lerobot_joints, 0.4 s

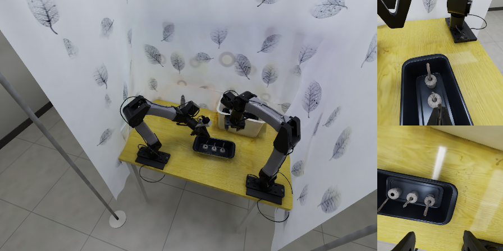R joints 56 90 91 -82 7 40, 184 -90 205, 17 5 -98, 26 -97 0, 56. L joints -43 73 36 -7 49 36, 143 34 143, -16 -87 -47, -98 18 1, 4. Camera -570 -74 998, 65 21 -73, 31 -95 0
{"right_j1.pos": 55.5, "right_j2.pos": 90.3, "right_j3.pos": 90.5, "right_j4.pos": -81.7, "right_j5.pos": 7.0, "right_j6.pos": 40.2, "right_grip.pos": 61, "left_j1.pos": -42.7, "left_j2.pos": 72.6, "left_j3.pos": 35.8, "left_j4.pos": -7.0, "left_j5.pos": 48.6, "left_j6.pos": 35.9, "left_grip.pos": 4}

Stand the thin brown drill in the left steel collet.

{"right_j1.pos": 55.5, "right_j2.pos": 90.3, "right_j3.pos": 90.5, "right_j4.pos": -81.7, "right_j5.pos": 7.0, "right_j6.pos": 40.2, "right_grip.pos": 62, "left_j1.pos": -42.2, "left_j2.pos": 74.4, "left_j3.pos": 32.2, "left_j4.pos": -1.8, "left_j5.pos": 48.8, "left_j6.pos": 36.7, "left_grip.pos": 0}
